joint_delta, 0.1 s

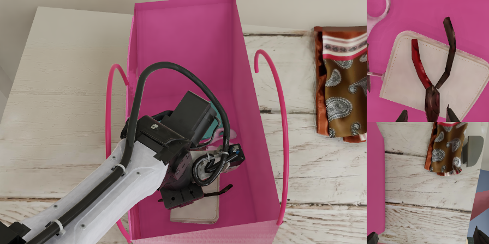R joints -13 78 99 -84 -6 -12, 281 -257 303, 47 4 -88, 10 -99 1, 92. L joints -37 99 68 -51 7 38, 272 38 64, 6 -18 -98, -95 -32 0, 34. Camera 56 36 802, 42 1 -91, 2 -100 0

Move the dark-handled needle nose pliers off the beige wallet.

L499523480517500504501
